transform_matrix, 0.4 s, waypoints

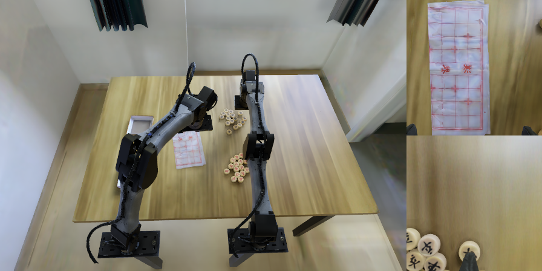R 610 -245 46, 40 0 -92, -1 -100 0, 0. L 410 -6 156, 39 4 -92, 10 -99 -1, 92. Camera -157 -13 932, 56 -3 -83, -3 -100 2
right matrix: 0.917 -0.006 0.398 0.610 -0.006 -1.000 0.000 -0.245 0.398 -0.003 -0.917 0.046; gripper: 0.000
left matrix: 0.917 0.103 0.386 0.410 0.093 -0.995 0.045 -0.006 0.388 -0.005 -0.921 0.156; gripper: 0.092

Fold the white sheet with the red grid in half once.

right matrix: 0.926 -0.005 0.377 0.606 -0.007 -1.000 0.002 -0.245 0.377 -0.004 -0.926 0.041
left matrix: 0.917 0.103 0.386 0.409 0.093 -0.995 0.044 -0.006 0.388 -0.004 -0.922 0.156; gripper: 0.093
